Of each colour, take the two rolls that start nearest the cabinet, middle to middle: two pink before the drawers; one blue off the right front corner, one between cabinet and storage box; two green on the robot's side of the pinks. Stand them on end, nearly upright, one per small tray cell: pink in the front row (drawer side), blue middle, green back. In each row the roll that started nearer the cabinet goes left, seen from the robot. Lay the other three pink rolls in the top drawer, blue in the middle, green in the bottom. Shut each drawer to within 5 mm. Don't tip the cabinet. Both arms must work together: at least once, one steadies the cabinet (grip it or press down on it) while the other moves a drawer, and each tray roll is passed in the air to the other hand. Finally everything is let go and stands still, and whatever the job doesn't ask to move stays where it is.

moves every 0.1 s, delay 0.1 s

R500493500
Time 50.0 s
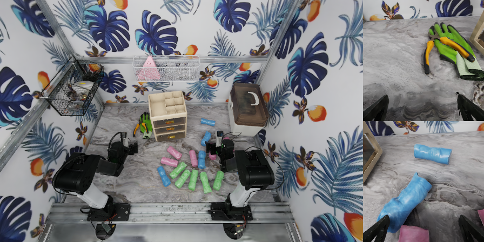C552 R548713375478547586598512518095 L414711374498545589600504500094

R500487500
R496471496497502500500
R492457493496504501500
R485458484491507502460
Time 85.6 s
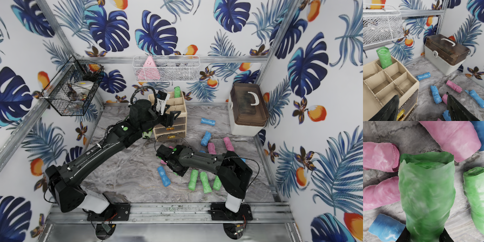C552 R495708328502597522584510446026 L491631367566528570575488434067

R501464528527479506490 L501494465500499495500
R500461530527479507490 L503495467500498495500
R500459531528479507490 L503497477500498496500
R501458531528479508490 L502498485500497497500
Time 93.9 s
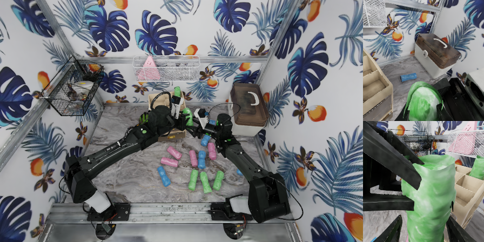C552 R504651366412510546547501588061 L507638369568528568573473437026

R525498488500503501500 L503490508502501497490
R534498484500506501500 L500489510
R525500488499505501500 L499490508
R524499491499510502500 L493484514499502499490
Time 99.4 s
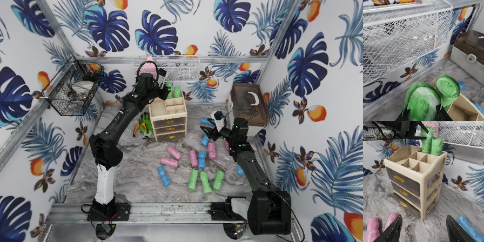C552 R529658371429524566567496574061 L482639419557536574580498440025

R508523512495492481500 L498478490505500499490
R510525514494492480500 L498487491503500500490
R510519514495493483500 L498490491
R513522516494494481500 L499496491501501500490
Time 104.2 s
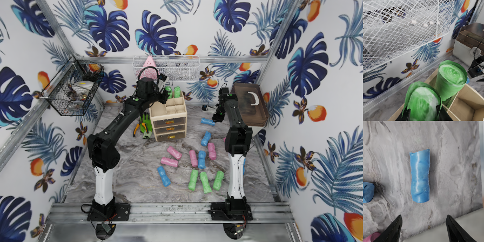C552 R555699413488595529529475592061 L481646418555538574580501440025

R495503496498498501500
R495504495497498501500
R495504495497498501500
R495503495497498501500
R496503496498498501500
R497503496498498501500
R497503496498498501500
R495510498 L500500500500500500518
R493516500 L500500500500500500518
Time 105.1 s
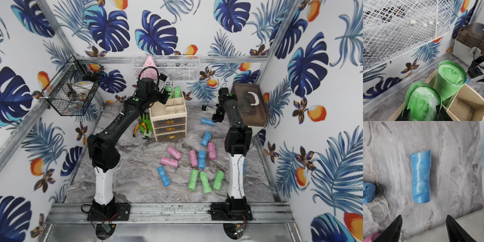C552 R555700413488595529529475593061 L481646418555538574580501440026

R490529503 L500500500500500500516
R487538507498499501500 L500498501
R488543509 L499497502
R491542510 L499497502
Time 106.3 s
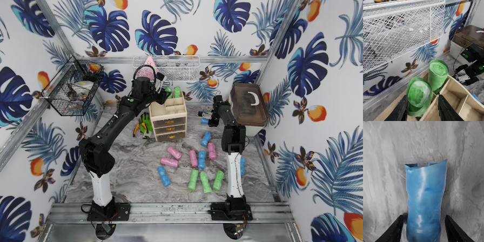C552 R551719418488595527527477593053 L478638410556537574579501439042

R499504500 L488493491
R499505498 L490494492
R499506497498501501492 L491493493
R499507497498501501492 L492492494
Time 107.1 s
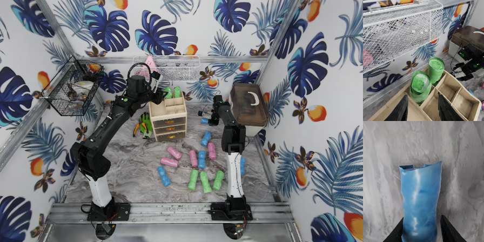C552 R551719419488595529527475593043 L475635406556539573579500439042

R499510496 L495496499
R499508497 L495495500
R499508497 L496495500
R499508497 L496495500
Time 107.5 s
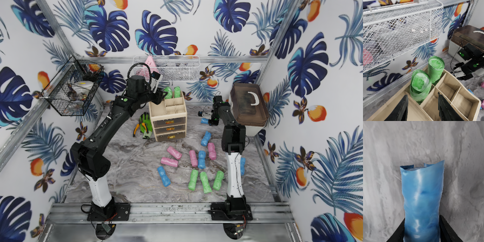C552 R551720418488595529527475593041 L474635406556539573579500439042

R499508497 L496495500
R499508497 L496495500
R499508497 L496495500
R499508497 L496495500
R499508497 L496495500
R499508497 L496495500
R499508497 L498495499
R499508497 L499496499
R499508497 L500497499
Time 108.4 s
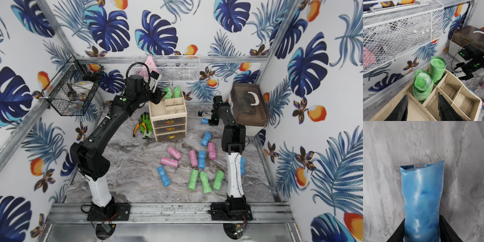C552 R551720418488595529527475593041 L473634406556539573579501439042

R499508497
R499508497
R499508497
R499508497
R499508497
R499510497
R499512497
R499512497498501501460
R499512497498501501460
R499511497498501501473
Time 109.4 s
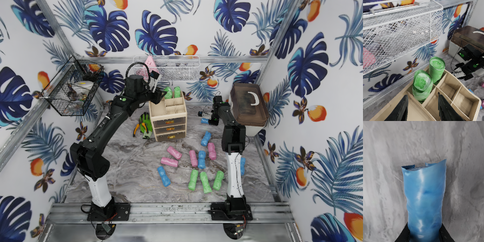C552 R551720419488595530527475593027 L474634406556539573579501439042

R499511496497501501474
R499511495497501501474
R499511495497501500474
R500502494497501500490
R500493492497501501490
R501479488497501502490
R502465484498501503490
R501457483498501503490
R498446478501500509490 L500498496500500499525
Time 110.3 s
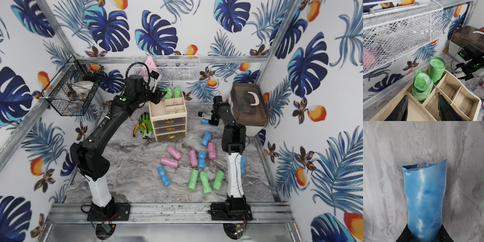C552 R551719416488596526527479594026 L473634406556539573579501439042

R495439476505500515490 L499497492500500499525
R494441477506500517490 L499498490500500499513
R490442479509501520490 L500500482499500498500
R483447480510500522490 L502502477499500497500
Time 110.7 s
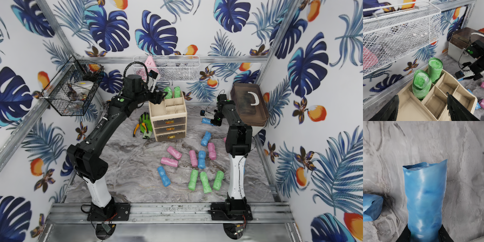C552 R551706408477593527531480593026 L472631403556537574579501439067

R479455478508500522490 L503503478499500496500
R475453480509500523490 L507499477500500495500
R474450481511500524490 L511498477501500494500
R475453481510500523490 L511500479500500495500
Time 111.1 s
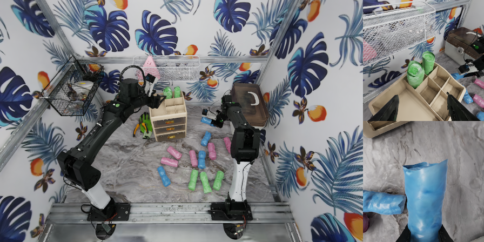C552 R545699399461587530535483592026 L472631394558536573578499438067

R474450481510500524490 L511501479500499495500
R472449481511500525490 L510501479500499495500
R473453482510500523490 L509503481499498496500
R472452480510500524490 L510502481499498495500
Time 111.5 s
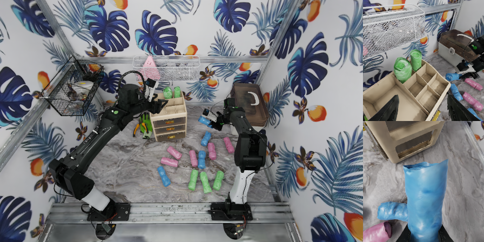C552 R539691391446577535539486591026 L475630385561534571577496436067

R470450481510499525490 L511502480500498495500
R471453481509499524490 L511505482499498495500
R469451481510499524490 L512504481499498495500
R467450479511499525490 L512503481500498495500
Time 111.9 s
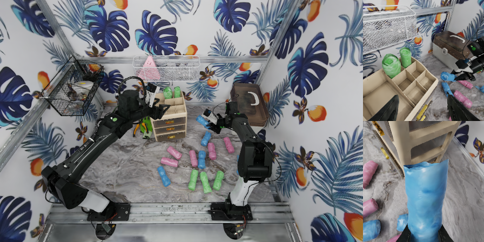C552 R533683385434564540544489589026 L478629377563532570576493435067

R468453480510498524490 L511505483499497496500
R467450480511498524490 L511505482499497496500
R468447481511498525490 L512504482500497495500
R470451481510498523490 L512506483499497496500
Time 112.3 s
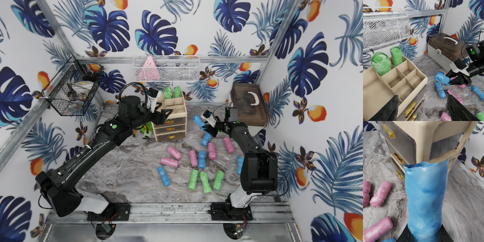C552 R524676377424548544547493588026 L482628368565530570575491434067

R469447482511497524490 L513506483499497495500
R469445482512498524490 L514505483499497495500
R472449482511498522490 L513507485499497495500
R475447484511498521490 L513506488499497496500
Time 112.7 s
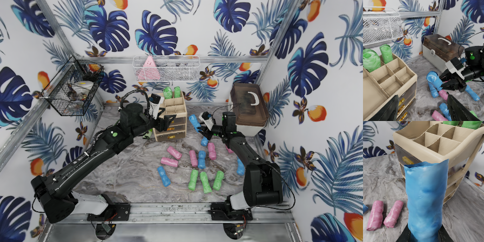C552 R514667370416528546548500588026 L487628359568527569573488433067

R479448489512498520490 L512506491499496496500
R482452490511499518490 L512507493499496496500
R485457490510499515490 L510508495499496497500
R488459491510499513490 L508507497499496497500
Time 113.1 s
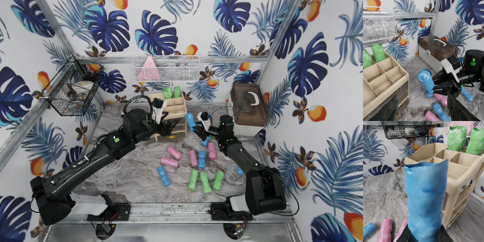C552 R509661368413515546547503588026 L490629356568525569573486433067

R493464494509500510490 L506506500499496498500
R495468495509501508490 L506507501499497498500
R496471496508501507490 L506507501499497498500
R496472495508501507490 L508508501499498498500
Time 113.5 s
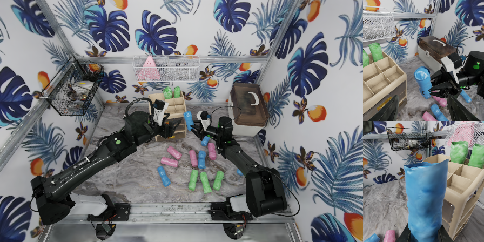C552 R506656367411508546546504589026 L491628355568524570573485434067

R496472495508501507490 L509509501
R496472495507501507490 L509509501
R497473495507501506490 L508510502
R499476496507501505490 L507511503
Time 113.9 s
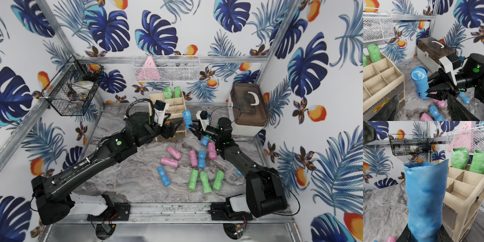C552 R504654367411503546546505589026 L492628354568523569573485433067

R500479496507501504490 L506512504499497500500
R501481496506501503490 L506512504499497500500
R501482496506501502490 L506512504
R501482496506501502490 L505512505
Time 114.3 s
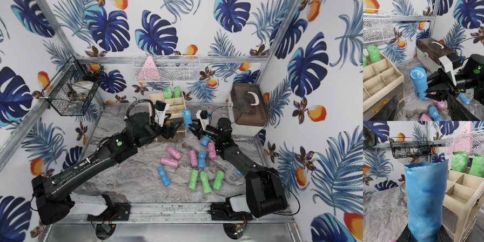C552 R504653367411502546546506588026 L492627353568522570573485434067

R501482496506501502490 L505513505
R501482496506501502490 L505513505
R501482496506501502490 L505513504
R501482495506500502490 L505513504
R501484496506500502490 L505513504
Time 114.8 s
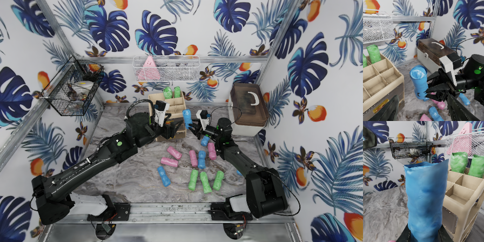C552 R504652366412501547547505588026 L492627354568522570573485434067

R501487497505500502490 L505513504
R500488497504500502490 L505513504
R500489497504500501490 L505512504
R501490498503500501490 L504509504
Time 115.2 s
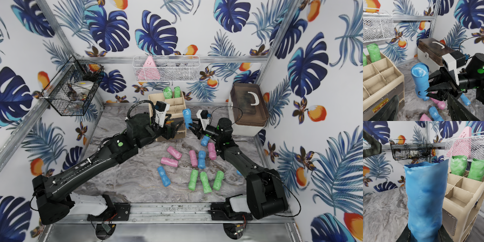C552 R504651366412500547547504588026 L493629354567523571574484435067

R501490498504500501490 L503506503
R501490498504500501490 L502503502
R501490498504500501490 L502503501
R501490498504500501490 L502503501
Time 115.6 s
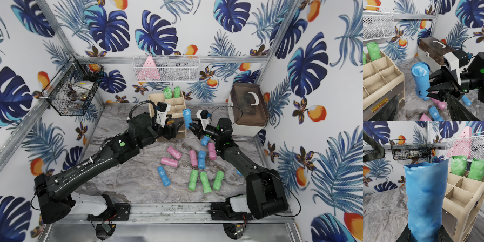C552 R504651366412500547547504588026 L493630354567523571575484435067

R501490498503500501490 L502503501
R501490498503500501490 L501503501
R500491498503500501490 L501503501
R500493499 L501503500
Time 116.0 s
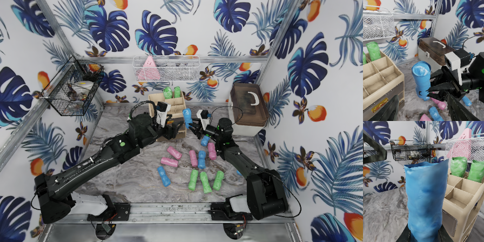C552 R504650366412499547547503588026 L493630354567523571575484435067

R500494499 L501503501
R500494499 L501503500
R500495499 L501503501
R500495499 L501503500
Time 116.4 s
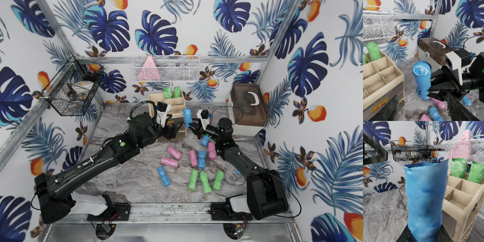C552 R504650366412499547547502588026 L493630355567523571575484435067

R500496499 L505504504499500500500
R500497499 L508505508498501500500
R500498500 L517508518497501500500
R500499500 L524507526496501499500
L528501529497501497500
L527497529498501496500
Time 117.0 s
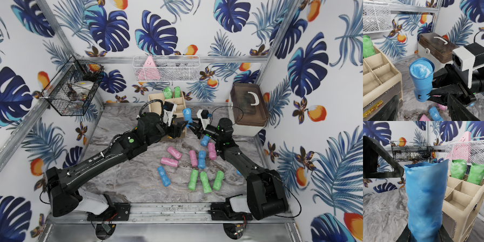C552 R504649366412498547547501588026 L501636361566529570575483436067

L522494524500502496500
L519492520501502496500
L513491514501502497500
L510490510501502497500
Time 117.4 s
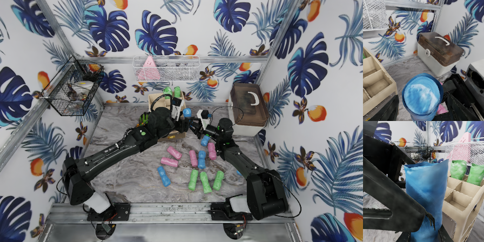C552 R504649366412498547547501588026 L507638368566529569575481437067

L505489506501501497460
L503490504501501497460
L502491503501501498460
L503490502501502498469
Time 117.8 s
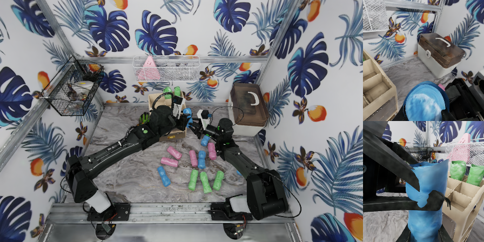C552 R504649366412497547547501588026 L507638369566529570575481437026

L503490502501502498474
L503490501501502498474
L503490501501502498474
R500502500499500500537 L504490501501502498490
R500502500499500500537 L504490501501502498490
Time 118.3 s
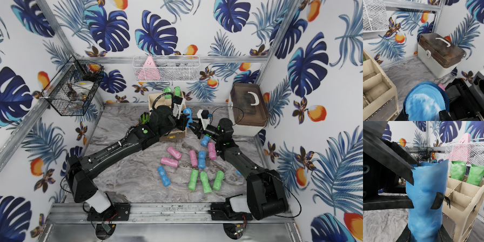C552 R504649366412497547547501588032 L507638369566529570575481437026

R500502500499500500529 L504490500501502498490
L503489500501502497490
L502488500501502497490
R500502500 L502488501501501497490
L503488500502501497490
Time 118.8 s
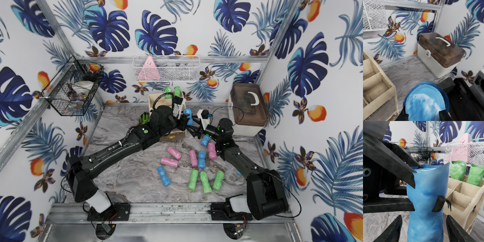C552 R504649366412497547547501588061 L507639369566529569575480437026

R506502497 L502488500502501498490
R512502494 L502488501502501498490
R525500488500503499500 L498487505502501498490
R536495484501506498500 L496486508
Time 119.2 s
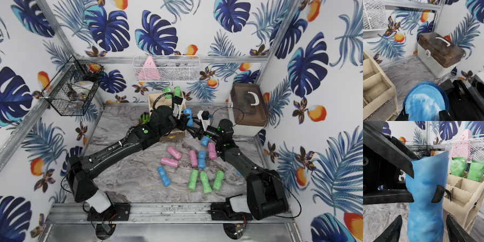C552 R507651365412499548548503588061 L507639369566529569575480437026

R527492486501505499500 L497486507502501498490
R525494490499509497500 L492480517503501499490
R527501495496514495500 L487475527504500501490
R523505496496513495500 L489478524504501501490
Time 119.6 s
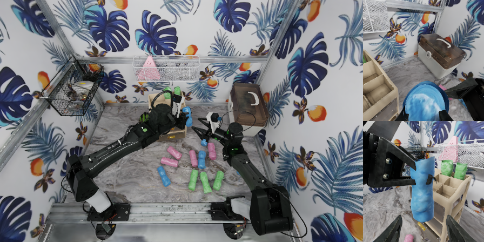C552 R516648361417499555555502583061 L505636374565528570576480438026

R520504499497512496500 L490479526504501503490
R515507502497510496500 L493482528504502506490
R514509503496509496500 L494482530504502506490
R511505502498507497500 L492485534504501507490
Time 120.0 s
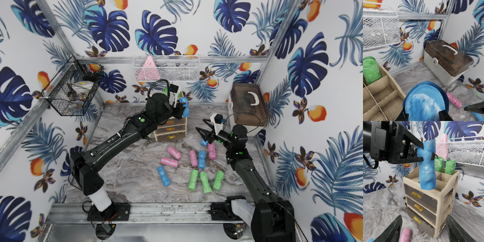C552 R521648361423503563563503577061 L502630384563526573577484439026

R508502501499505498500 L491489536504501508490
R505502501500503498500 L494490534504501508490
R504502501500502498500 L495495530504501508490
R504501501 L495499524503502507490
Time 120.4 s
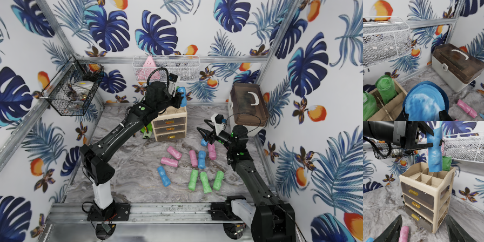C552 R522649361424504565565503576061 L500627397560527576580491440026

R504500501 L495499520503502506490
R504500501 L495498517503502505490
R503500500 L496496514503502504490
R503499500 L497495511502502503490
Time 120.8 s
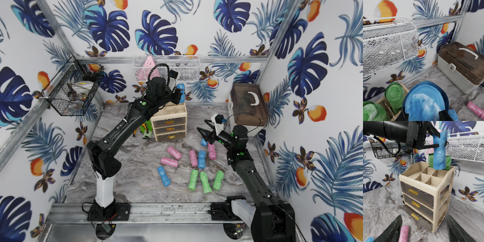C552 R522649361424504565565504576061 L498628403558529576580496441026

R503499500 L498496510502502502490
R503499500 L497497509502502502490
R503499501502502498500 L497498509502502502490
R503499500502502498500 L497498509502502503490
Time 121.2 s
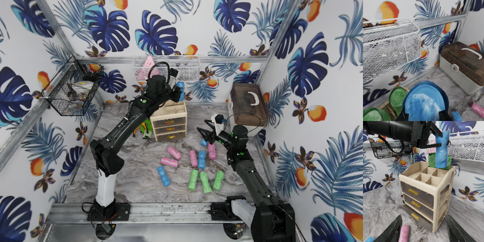C552 R522649361424505565565504576061 L498628406557529577581497441026

R503499500 L498497508502502502490
R503498500 L498496505502502502490
R502499500 L498496502
R502499500 L499495501
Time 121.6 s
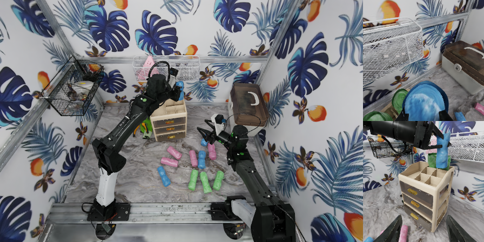C552 R522649361425505566566503575061 L497629408557529577581499441026

R502499500 L499495501
R502499500 L499494501
R502499500 L499495501
R502499500 L499494501
R502499500 L499494501
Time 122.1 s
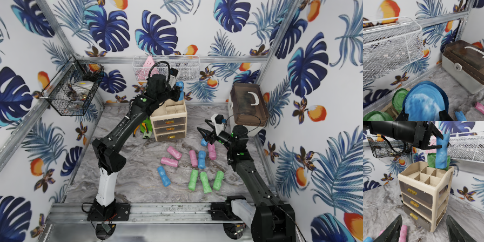C552 R522649361425505566566502575061 L497629408557530577581499441026

L499495501
L499494501
L499494501
L499494501
L499495501
L499494501
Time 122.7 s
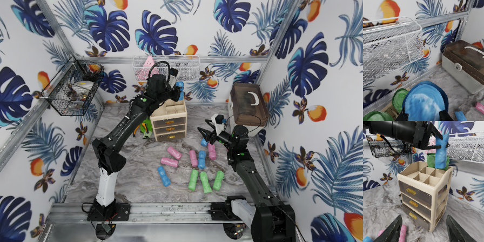C552 R523649361425505566567501575061 L497629408557530577580499441026

L499495501
L499496501
L499497501
L499497501
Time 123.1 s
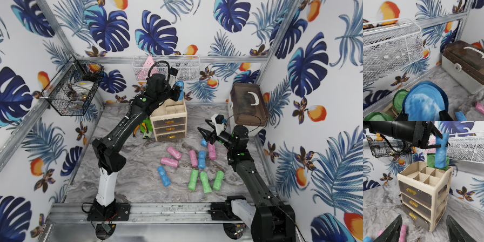C552 R523649361425505566567501575061 L497628408557529577580500440026

L499497501
L499497501
L499497501
hold
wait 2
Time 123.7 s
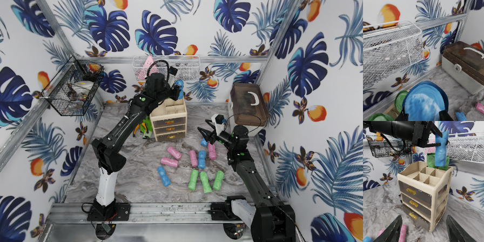C552 R523649361425505566567501575061 L497627408558528577580500440026

hold
hold
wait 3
R500503500497502500491 L500502499
R501507501494504499491 L499505499
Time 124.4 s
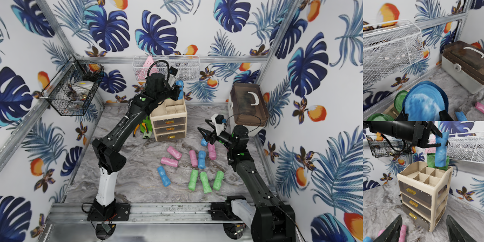C552 R523649361426505567567502574058 L497627408558529576580500439026

R501514503488508498494 L499510498
R503521506483512497500 L498513497
R503524508479514497500 L497507496
R506525510478516496500 L496494494504500498490
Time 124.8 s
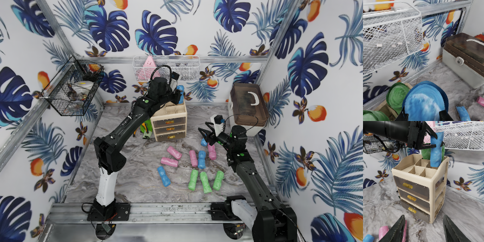C552 R524655362433517572574509567053 L498641409556537574580500439026

R507526511477517496500 L496483493506500496490
R508529512476518496500 L496480493507500496490
R508532512474518497500 L496486493506500497490
R509534512474519497500 L497492494505500498490
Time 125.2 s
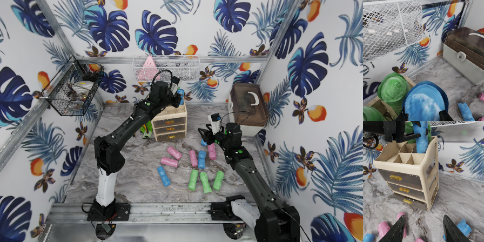C552 R525662365445535576584518552053 L498644409557536574579500439026

R509532511474519497500 L497499495504500499490
R509531511475519496500 L497502495503500499490
R509530510475519496500 L497498494503500498490
R508530509475519496500 L497502494
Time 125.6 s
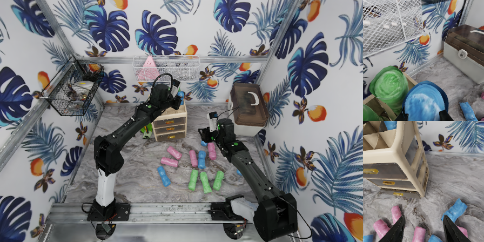C552 R527670368461556573592524531053 L498647409557535574579501439026

R508530508475518497500 L498502494
R508530507475518497500 L497502494
R508530506475518496500 L497502494
R507530505475518496500 L497502494
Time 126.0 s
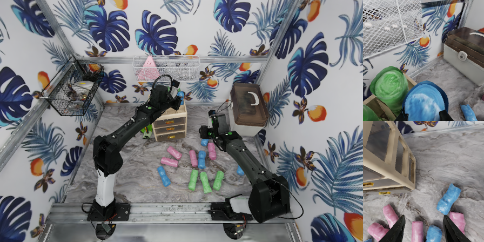C552 R530678372475574563596525509053 L498647409557533575579501439026

R506530504475518496500 L497502493
R507531503475519496500 L497502493
R507532502475519496500 L497502493
R507532500475518495500 L497502494
